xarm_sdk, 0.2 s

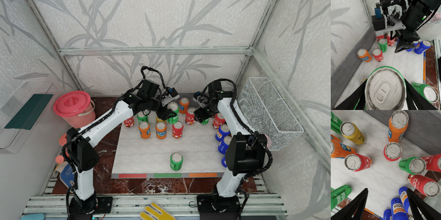R 396 -258 197, 33 20 -92, 53 -85 1, 80. L 375 -91 277, 29 -73 -62, -93 -35 -1, 65. Camera -130 -57 877, 64 0 -77, -1 -100 -1
right.set_servo_cartesian([396.3, -257.7, 196.9, 179.5, -23.0, 32.4])
right.set_gripper_position(718)
left.set_servo_cartesian([375.0, -90.9, 277.0, -178.7, -51.5, -70.2])
left.set_gripper_position(588)

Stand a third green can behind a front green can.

right.set_servo_cartesian([419.4, -269.0, 201.1, 180.3, -22.9, 34.0])
right.set_gripper_position(728)
left.set_servo_cartesian([344.1, -78.7, 299.9, -176.3, -55.8, -69.0])
left.set_gripper_position(450)
